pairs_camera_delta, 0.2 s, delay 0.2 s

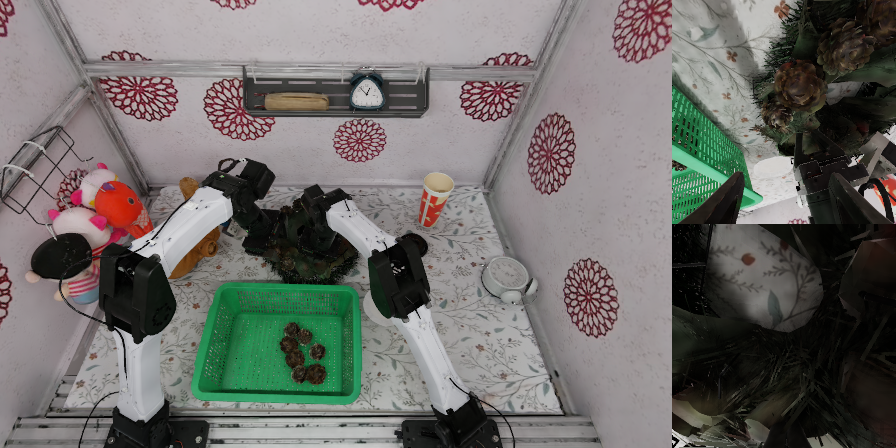R -63 100 994, -26 61 75, 94 34 5, 0. L -140 55 891, 34 51 79, 29 -85 43, 61. Camera 873, 1 -65 -76

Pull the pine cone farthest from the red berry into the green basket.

R: position x=+6 y=+23 z=+19 rotation rx=-1.7 ry=+2.1 rz=-1.5 | L: position x=+5 y=+15 z=+20 rotation rx=+0.0 ry=+0.1 rz=+0.2 grip=-1
